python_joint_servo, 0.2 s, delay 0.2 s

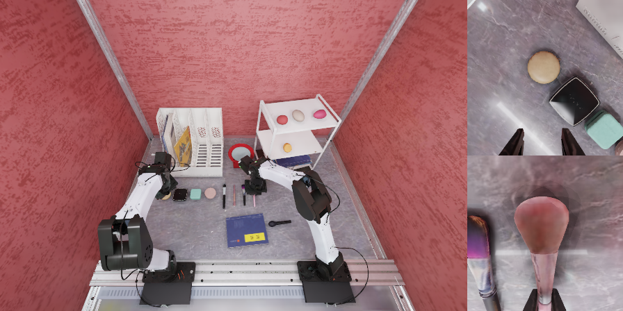R joints 37 127 97 -60 0 37, 337 -53 21, 1 0 -100, -1 -100 0, 10. L joints 3 83 63 -55 -13 -41, 300 361 127, 24 24 -94, 72 -69 0, 32. Camera -110 58 884, 63 -1 -78, -1 -100 0
right.servo_j([0.653, 2.209, 1.687, -1.041, -0.002, 0.649])
right.gripper.move(0.010)
left.servo_j([0.053, 1.456, 1.105, -0.955, -0.233, -0.721])
left.gripper.move(0.032)

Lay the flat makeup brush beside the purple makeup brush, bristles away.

right.servo_j([0.652, 2.221, 1.690, -1.033, -0.006, 0.648])
right.gripper.move(0.000)
